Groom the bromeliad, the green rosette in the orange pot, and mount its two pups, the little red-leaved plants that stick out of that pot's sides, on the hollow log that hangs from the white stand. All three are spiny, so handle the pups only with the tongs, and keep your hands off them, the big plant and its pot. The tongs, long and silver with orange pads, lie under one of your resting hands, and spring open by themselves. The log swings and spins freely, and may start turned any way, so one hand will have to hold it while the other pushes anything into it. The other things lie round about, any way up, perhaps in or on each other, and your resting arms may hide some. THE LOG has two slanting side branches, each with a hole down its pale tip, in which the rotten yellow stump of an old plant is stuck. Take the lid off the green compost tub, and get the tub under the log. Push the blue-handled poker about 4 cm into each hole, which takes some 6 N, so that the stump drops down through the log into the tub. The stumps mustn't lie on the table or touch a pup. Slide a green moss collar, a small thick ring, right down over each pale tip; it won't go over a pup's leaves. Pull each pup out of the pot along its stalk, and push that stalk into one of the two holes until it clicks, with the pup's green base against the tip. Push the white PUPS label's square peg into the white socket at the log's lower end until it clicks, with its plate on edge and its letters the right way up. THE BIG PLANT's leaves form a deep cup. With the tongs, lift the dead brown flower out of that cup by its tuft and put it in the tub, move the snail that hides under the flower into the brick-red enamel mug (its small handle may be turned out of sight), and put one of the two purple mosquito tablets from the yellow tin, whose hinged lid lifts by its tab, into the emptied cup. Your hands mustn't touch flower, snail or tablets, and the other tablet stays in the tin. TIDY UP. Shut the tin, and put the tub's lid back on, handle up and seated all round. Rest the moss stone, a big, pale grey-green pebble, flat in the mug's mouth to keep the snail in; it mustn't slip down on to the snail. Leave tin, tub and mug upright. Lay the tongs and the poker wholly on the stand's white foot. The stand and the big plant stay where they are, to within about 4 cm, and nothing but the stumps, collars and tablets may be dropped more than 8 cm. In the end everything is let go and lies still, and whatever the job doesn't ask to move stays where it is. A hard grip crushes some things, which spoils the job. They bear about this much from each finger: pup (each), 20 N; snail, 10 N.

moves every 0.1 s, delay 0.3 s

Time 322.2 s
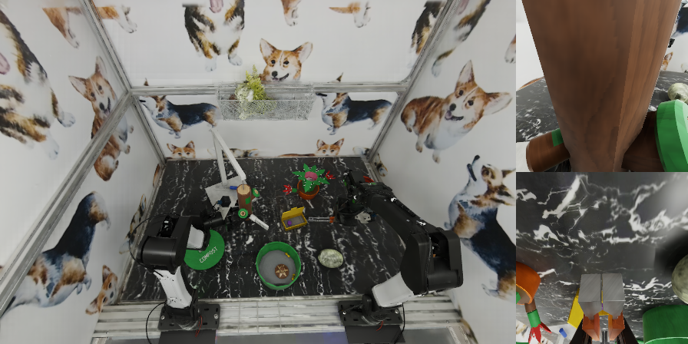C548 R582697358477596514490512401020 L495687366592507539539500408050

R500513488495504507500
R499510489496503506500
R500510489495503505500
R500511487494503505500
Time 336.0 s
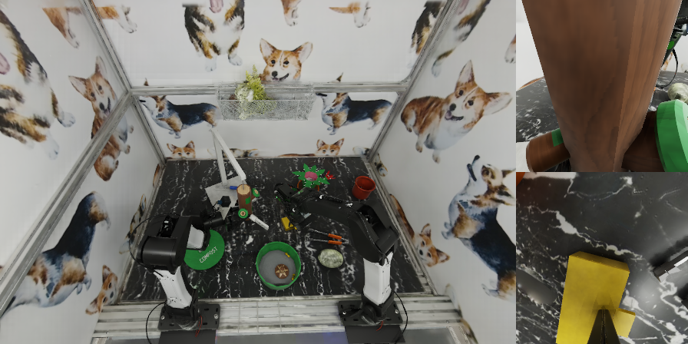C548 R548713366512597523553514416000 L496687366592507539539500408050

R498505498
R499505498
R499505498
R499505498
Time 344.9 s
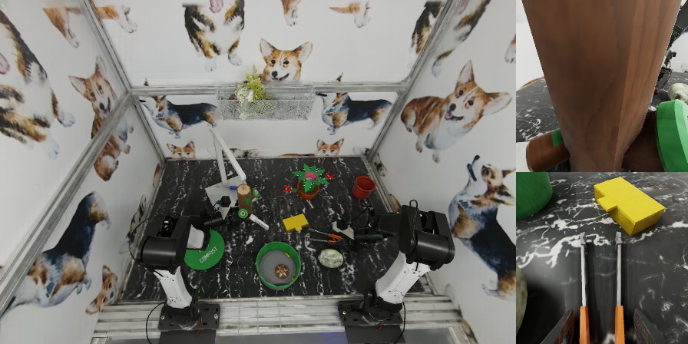C548 R581718351420557518522500598053 L496687366592507539539500408050

hold
hold
R500501500499500499475
R500501500499500499475
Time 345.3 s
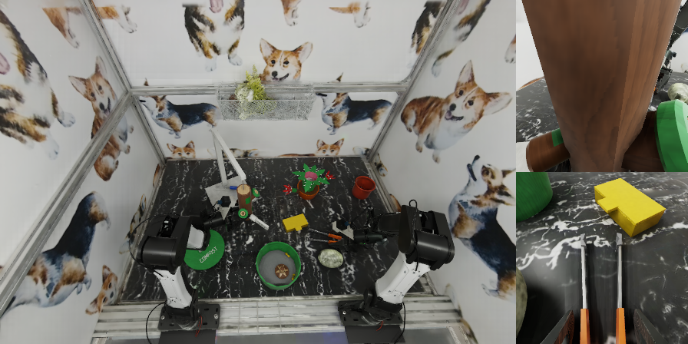C548 R580718351420556518522500598053 L496687366592507539539500408050

R501501500499500499486
hold
hold
hold
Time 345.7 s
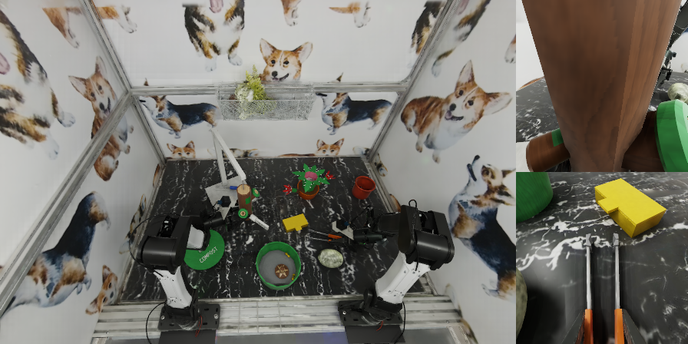C548 R580718351419556518522500598029 L496687366592507539539500408050

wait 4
R501492500498502499500
R502483500496503499500
R499474503499507496500
R496466507504511494500
R488461502507514492500
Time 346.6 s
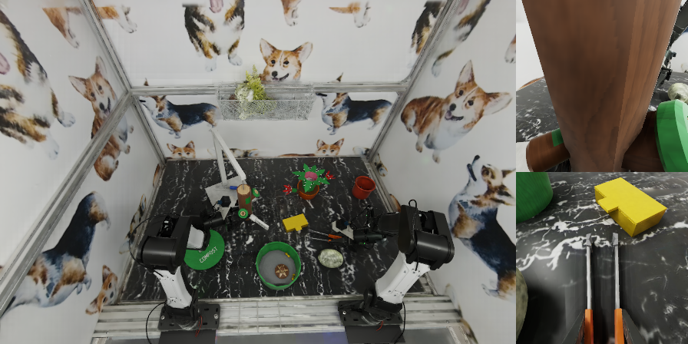C548 R580718351420557517523502597029 L496687366592507539539500408050

R482464495507516491500
R481466493508518489500
R482466496509520488500
R484463500512521488500
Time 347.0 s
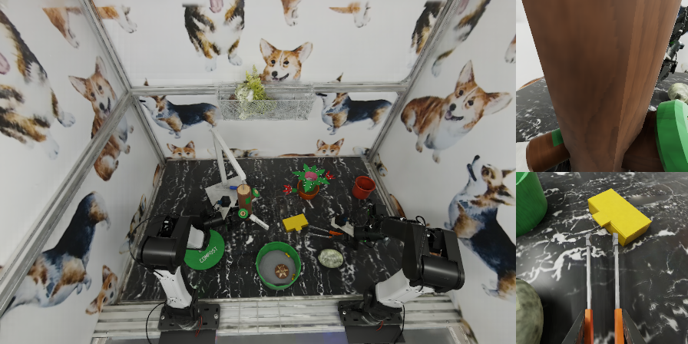C548 R578709350427564525531497595029 L496687366592507539539500408050

R485462503515521489500
R486463507516519491500
R486465510517517493500
R490471515516516495500
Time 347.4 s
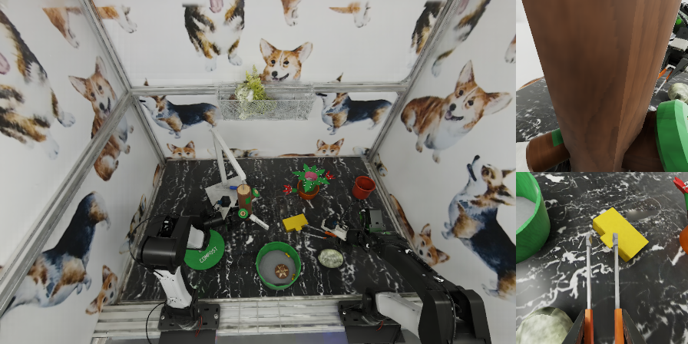C548 R570698345441570540540482590029 L496687366592507539539500408050

R493470519517515496500
R495468526518515497500
R494465530520514498500
R492464536523514499500
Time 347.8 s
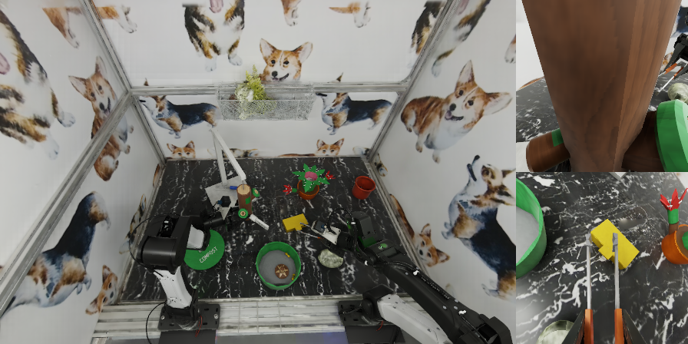C548 R564693343453572552545469584029 L496687366592507539539500408050

R492464540525514500500
R492469546527514499500
R493473551528514499500
R495481554526515498500
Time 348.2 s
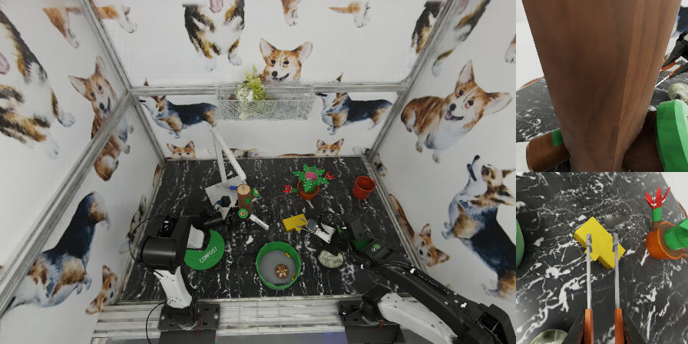C548 R563692346466571562548457576029 L496687366592507539539500408050

R498488553525515497500
R499493551524514496500
R499492548523513496500
R497484538521509499500
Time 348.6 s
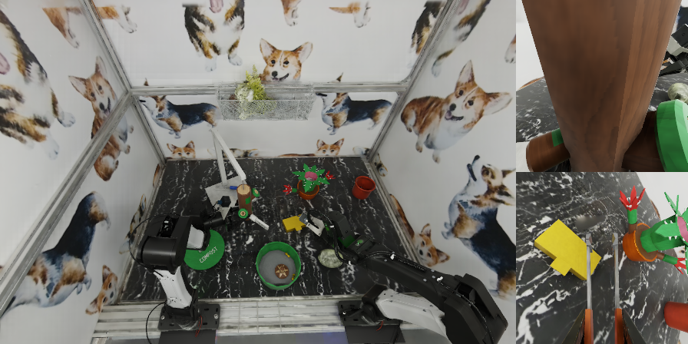C548 R562694358481564574551442563029 L496687366592507539539500408050

R496480533519507501500
R494478531518506502500
R494483529516505501500
R494480525515504503500
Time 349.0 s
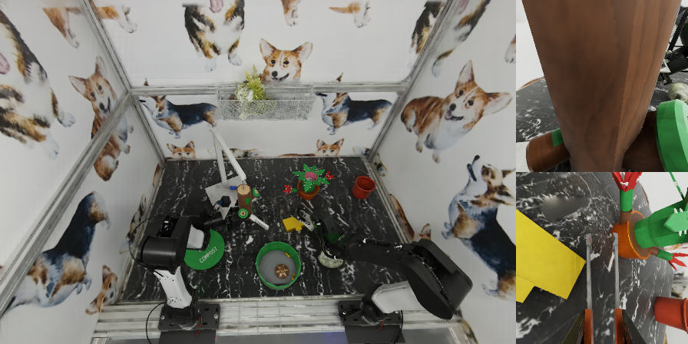C548 R563702368497559580550431553029 L496687366592507539539500408050

R492476524514503504500
R490473524513502505500
R489476524512502505500
R490478521511501505500
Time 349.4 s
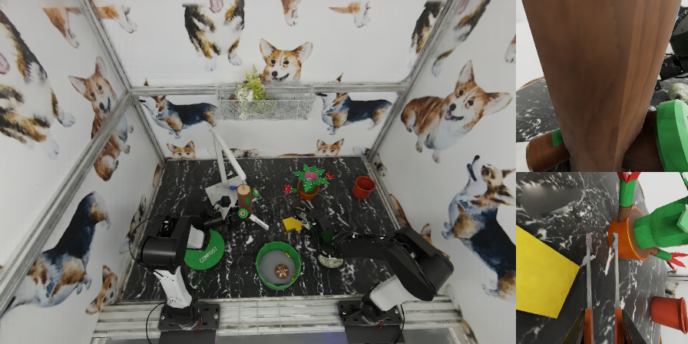C548 R564706372503556583548427548029 L496687366592507539539500408050

R491479520510501505500
R491478520510501505500
R489477521510501506500
R490477519510501506500
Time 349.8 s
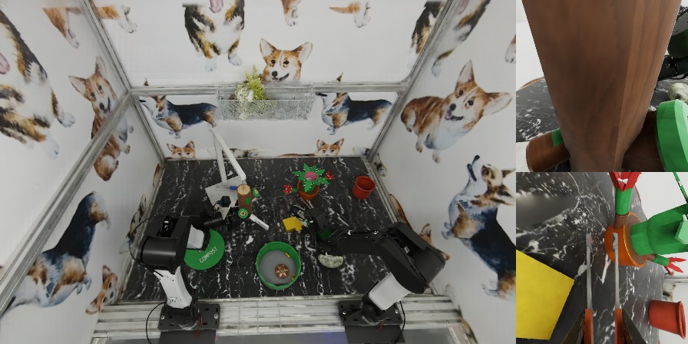C548 R562706375504555584548426547029 L496687366592507539539500408050

R492477516510501506500
R494477514510501506500
R494477514510501506500
R494477513510501506500
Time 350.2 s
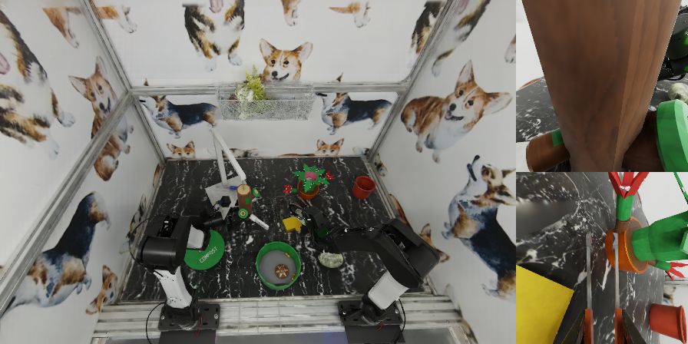C548 R561707377504555584548426547029 L496687366592507539539500408050

R495477513510501505500
R495478512509501505500
R497482510507501504500
R498487507505500503500
R499492503503500502500
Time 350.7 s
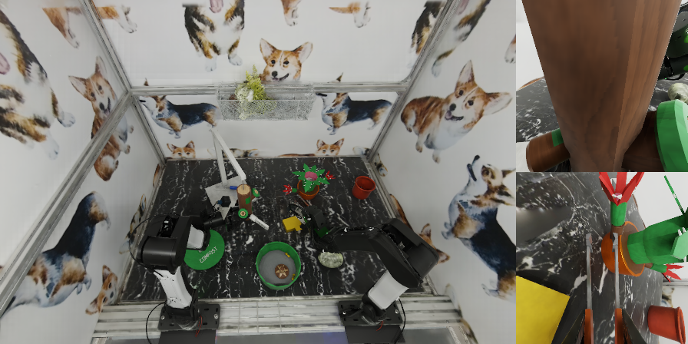C548 R560705378503552585549425544029 L496687366592507539539500408050

R499495501
R499497500
hold
hold
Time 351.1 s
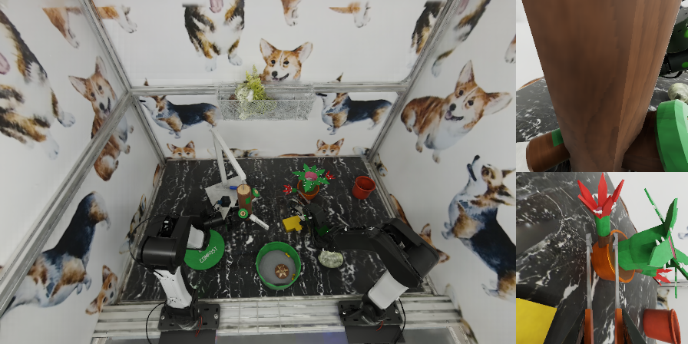C548 R559701380502548588551424540029 L496687366592507539539500408050

hold
hold
hold
hold
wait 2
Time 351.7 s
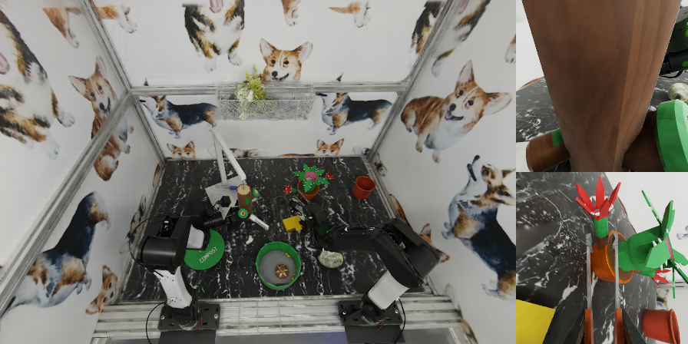C548 R559701380502547588552424540029 L496687366592507539539500408050

R498502499
R497502500
R496502502
R495502504
R496505505
R497508505
R498512504497500498500
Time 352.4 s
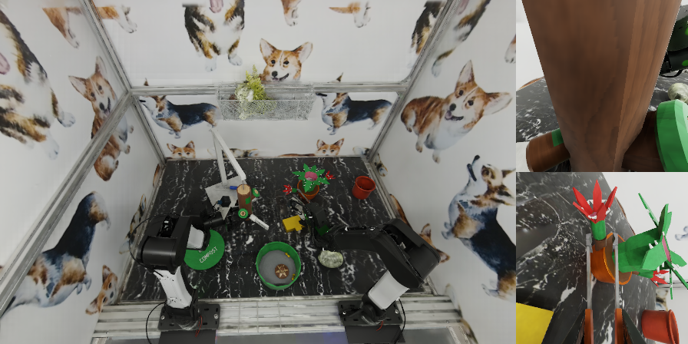C548 R559700381501547588552424539029 L496687366592507539539500408050

R498514504497500498500
R497515505497500498500
R496515506497500498500
R496513505497499498500
